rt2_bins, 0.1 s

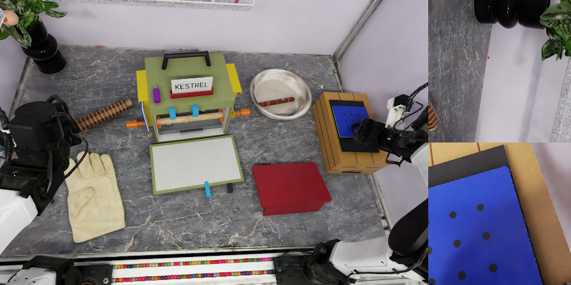R 352 -506 116, 65 -8 -76, -28 -95 -14, 85. L 365 317 203, 88 28 -38, 36 14 92, 41. Camera 12 22 734, 44 -10 -89, -5 -99 9

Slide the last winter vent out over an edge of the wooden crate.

0 128 128 128 128 128 128 17 128 128 128 128 128 128 142
